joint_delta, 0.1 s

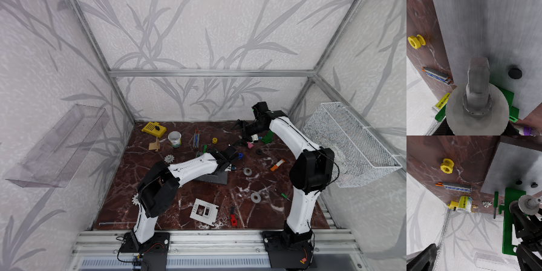R joints 11 119 109 -60 -42 108, 441 -107 197, 15 71 -69, -99 5 -16, 94. L joints -51 116 89 -50 -31 47, 335 22 94, 52 17 -84, -85 15 -50, 41. Camera -51 61 800, 64 -1 -77, -1 -100 0

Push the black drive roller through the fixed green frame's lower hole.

L499501502499500499511
